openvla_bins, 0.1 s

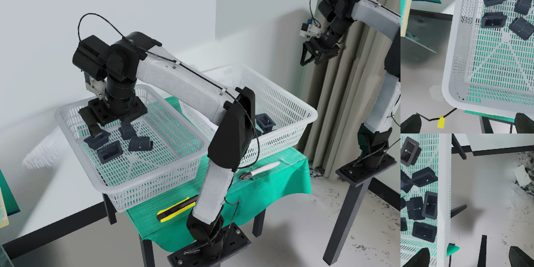R 394 -255 1224, -37 60 71, 82 -16 55, 78. L -213 -18 820, -33 52 79, 73 -39 56, 92. Camera 781, 0 -80 -60

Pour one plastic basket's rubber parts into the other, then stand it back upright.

119 135 137 119 125 133 198 121 139 114 128 121 123 255
